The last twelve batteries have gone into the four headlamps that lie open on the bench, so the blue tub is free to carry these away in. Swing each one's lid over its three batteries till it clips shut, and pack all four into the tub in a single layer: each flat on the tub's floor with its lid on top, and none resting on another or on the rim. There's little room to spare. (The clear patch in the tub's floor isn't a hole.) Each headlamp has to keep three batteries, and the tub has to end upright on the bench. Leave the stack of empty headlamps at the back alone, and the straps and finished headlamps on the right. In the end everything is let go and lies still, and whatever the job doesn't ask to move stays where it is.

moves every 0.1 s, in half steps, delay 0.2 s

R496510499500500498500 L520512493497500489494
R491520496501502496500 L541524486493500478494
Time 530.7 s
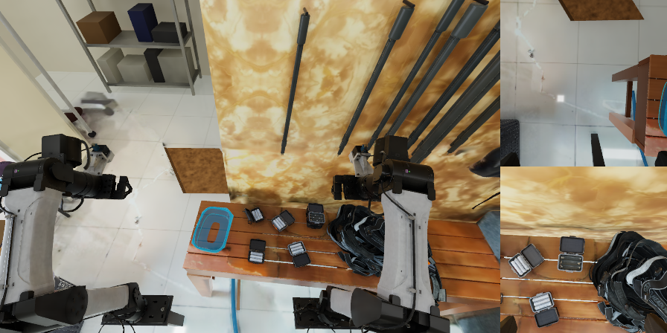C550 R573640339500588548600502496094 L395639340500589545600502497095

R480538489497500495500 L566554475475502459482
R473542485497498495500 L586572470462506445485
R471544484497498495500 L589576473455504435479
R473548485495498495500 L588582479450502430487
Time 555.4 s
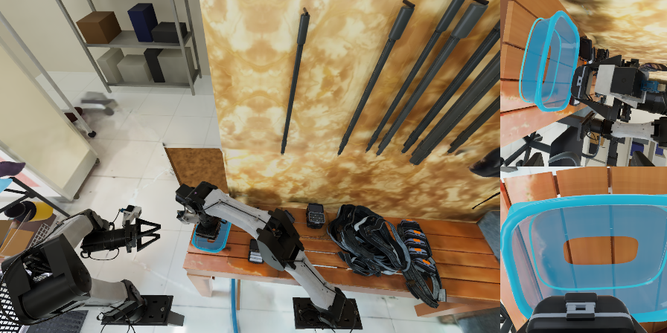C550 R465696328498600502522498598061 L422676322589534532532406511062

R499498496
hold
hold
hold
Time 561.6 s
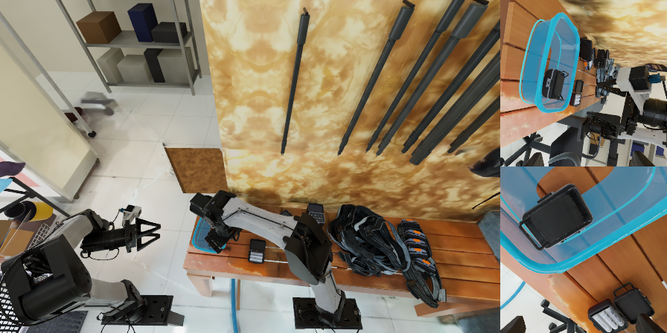C550 R480691319500600505569496572082 L422676322588534532532406511062

R570514468515606514500
R567518470515606514500
R558526475513590514500
R548532481511576513500
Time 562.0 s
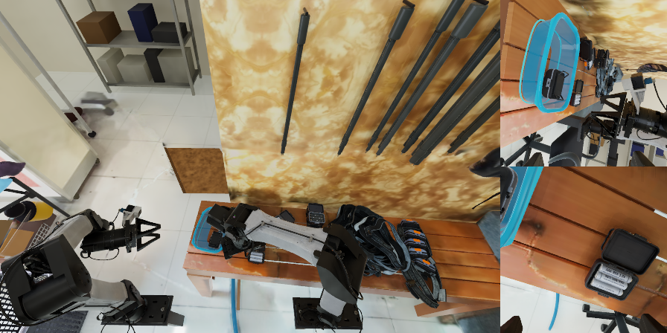C550 R493691312501600510595496530087 L422676322588534532532406511062

R531542491509552506500
R521548497504532499500
R507536504505518497500
R505526505505510497500
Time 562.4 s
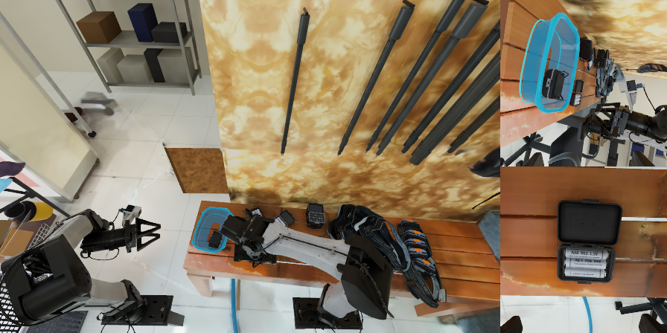C550 R503696307501599513600500491087 L422676322588534532532406511062

R505522505503506497500
R507520504503504495500
R508520502501504494500
R508520502501504494500
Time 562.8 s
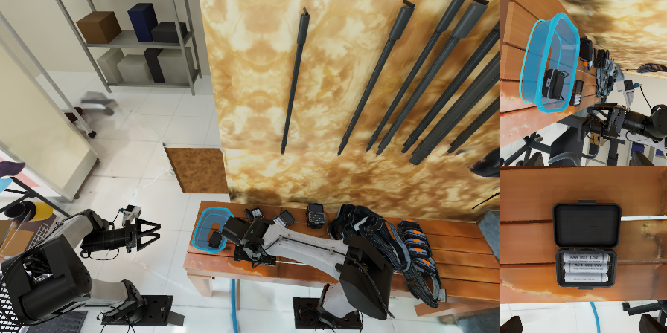C550 R502697308500599514599502487087 L422676322588534532532406511062

R508518500501504494500
R506512501
R502504500
hold
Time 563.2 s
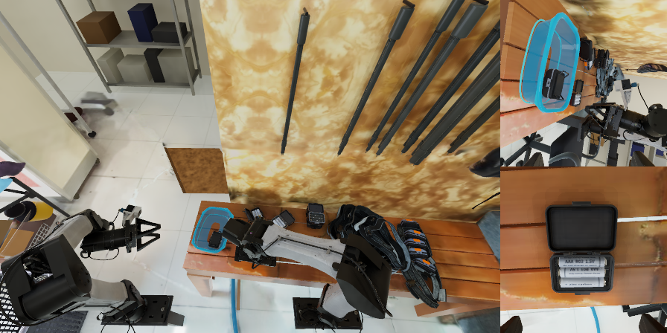C550 R503699308502599515599500485087 L422676322588534532532406511062

hold
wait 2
R495516505501498502500
R487532511503496505500
R491546510
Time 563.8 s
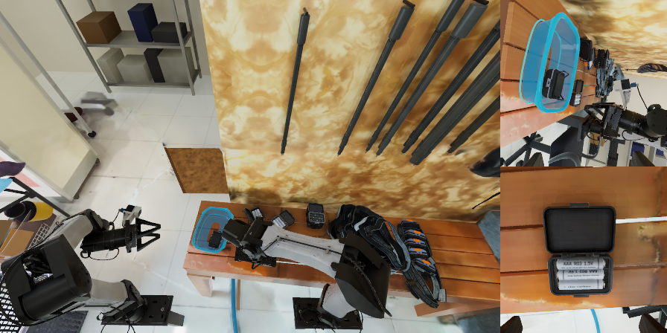C550 R503700308502599515599500485087 L422676322588534532532406511062

R495550511501498502500
R495542511
R493534511
R496528507501496502500
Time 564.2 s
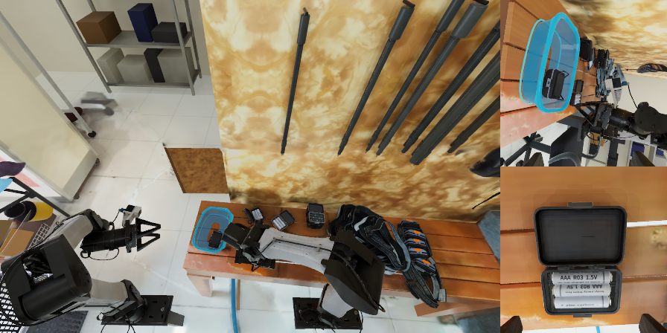C550 R503707308503599515599500485087 L422676322588534532532406511062

R500524506500496500500
R500516506
R501508504
R501502504
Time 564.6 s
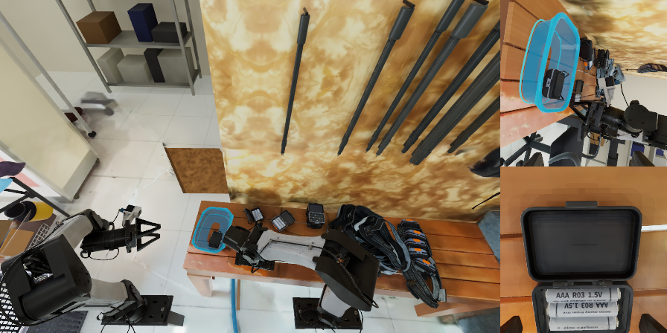C550 R503712308503599515599500485087 L422676322588534532532406511062

R503500505
R503500503
R505500503
R505500503498498500470
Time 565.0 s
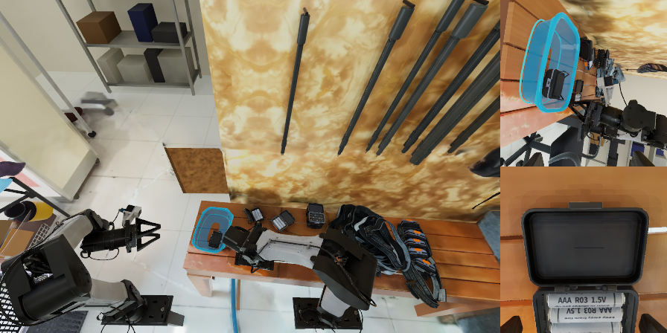C550 R503712309502599515599500486087 L422676322588534532532406511062

R503500503500500500470
R500500500500500500484
R498500500500500500495
R500500500500500500495
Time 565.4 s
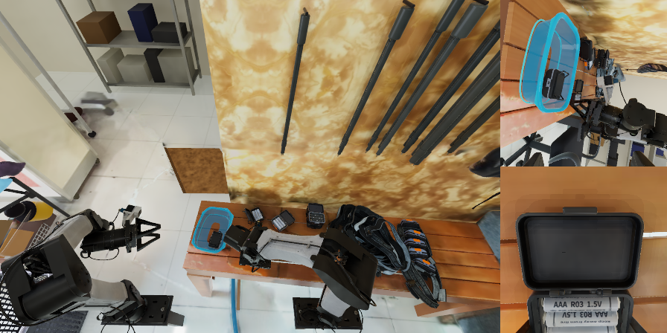C550 R503712309503599515599499486061 L422676322588534532532406511062

R500500500500500500495
R493476496497488503505
R489450493495478505500
R467422500497454514500
R444398511500436525500
R422390522508418535500
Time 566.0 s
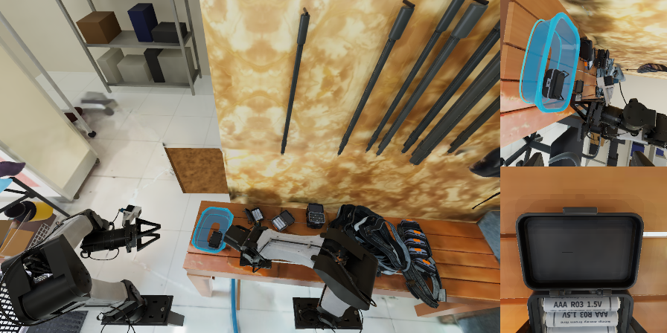C550 R503711308503599514600498493061 L422676322588534532532406511062

R414396524513406538500
R410408521519396538500
R406412522525392539500
R397422526533392541500 L511506499498508508500
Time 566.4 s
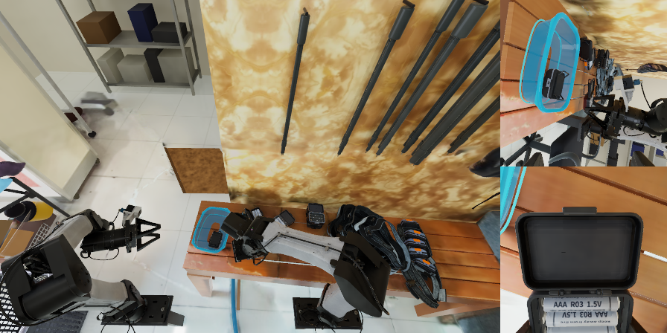C550 R494697311485598514595511529061 L422676322588534532532406511062

R391426530539392543500 L523512500498518516500
R387428531545396542500 L542514504499542522500
R384430533547402543500 L552516513496558524500
R393444531544414538500 L558520525493566519500
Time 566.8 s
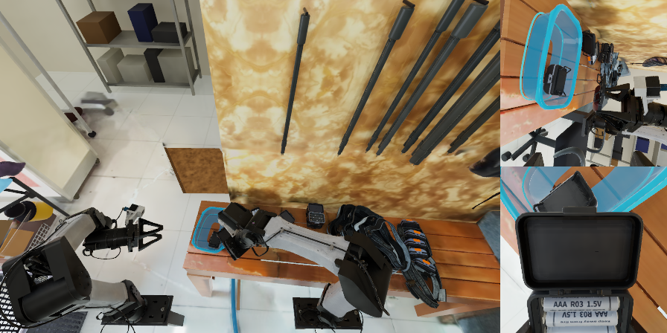C550 R484690314465593513567515572061 L425677322589538525537407508062

R402456529541426533500 L559528527491564512500
R420462523532446529500 L546528514490548508500
R429462519525462525500 L532524502493532504500
R445460515517476523500 L515516491494514500500
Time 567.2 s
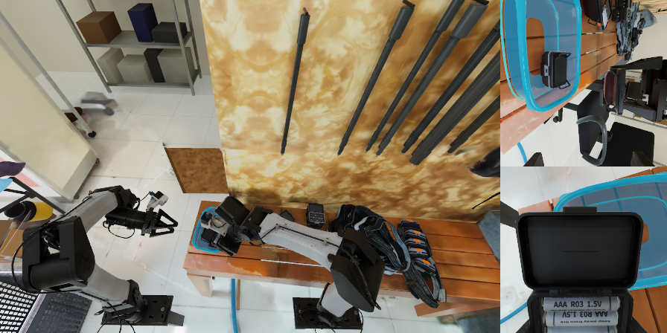C550 R474688318451586511533506594061 L435678327588546493546411493062

R453458513511484521500 L504510493494506500500
R459460508507490520500 L501508496494502500500
R464462505504492517500 L501508496494502500500
R464464505504494517500 L500506498494500499500
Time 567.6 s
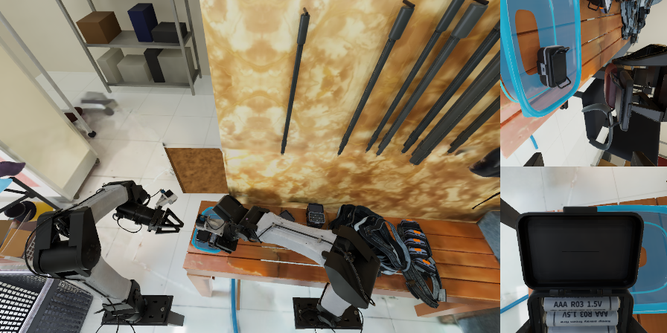C550 R471688319447584512522500598061 L438680327587548485546412489062

R466464506502494517500 L500506498494500499500
R470470503502496515500 L500506498494500499500
R481482501499496510500
R490494499
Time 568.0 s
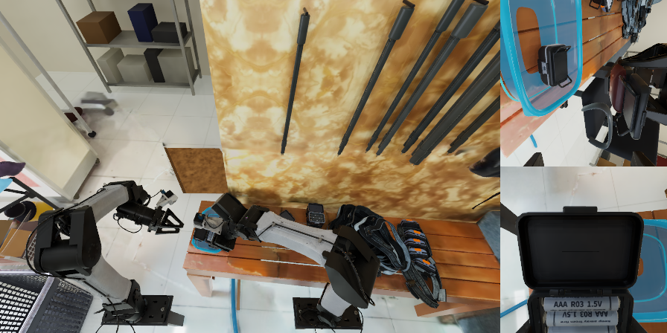C550 R468686320444582512521500598061 L438681327587547484546412490062

R496498499
hold
hold
hold
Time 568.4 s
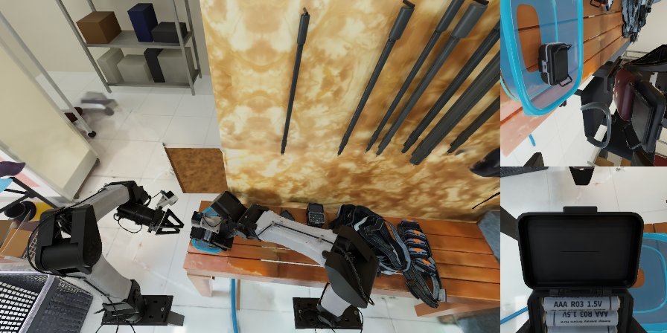C550 R466683320440579511519501598061 L438681327587547483546412491062

L516508504498494500500
L532518506498488500500
L555516493494490499500
L571502481492492498500
L571466505505492497500
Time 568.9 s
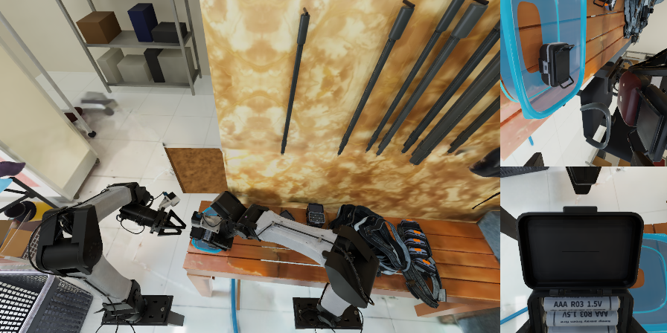C550 R466683320440579511519501598061 L439683327586547483547412493062

L564442533516488496500
L566456531516488494500
L572478516510492492500
L572504500504496493500
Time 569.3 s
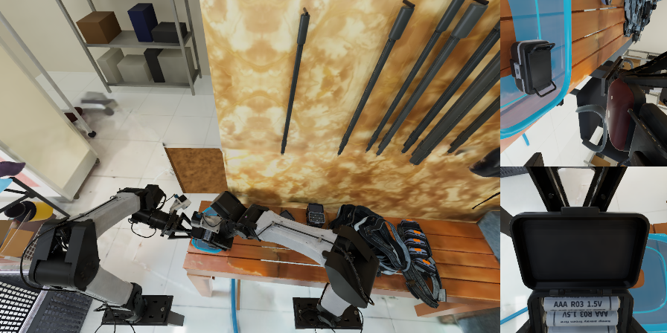C550 R466683320440579511519501598061 L450682323585548481548413494062

L564520491497496495500
R497496503 L550510496501496496491
R492488506505500505500 L541496500507498498491
R490484508506500508500 L525492506509498498486
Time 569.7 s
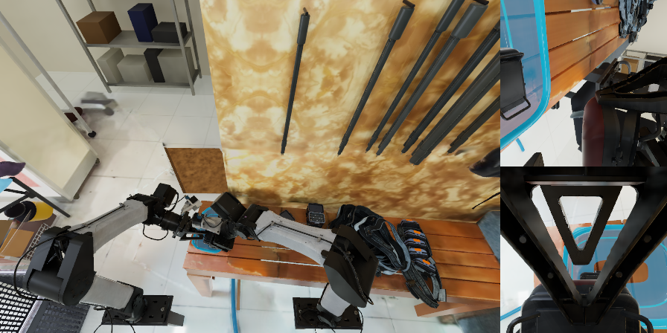C550 R467685319443582509519502598061 L461682322586547481547412494060

R492486506504500507500 L513496507508496500491
R495488503 L504498509508496502495
R498490501 L500502508508496502500
R498492500 L500502506508496502500
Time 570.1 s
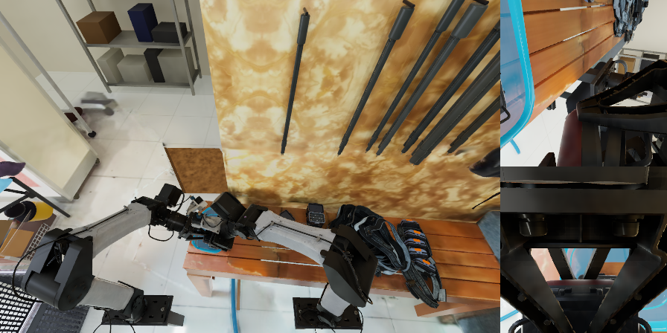C550 R466684320442581510519501598061 L465681321587546480545411493045

R500494498 L500502506508496502500
R500494498500500502509 L500502506506498501474
R503496497 L501502504504498501474
R503498495 L499504504501498502485
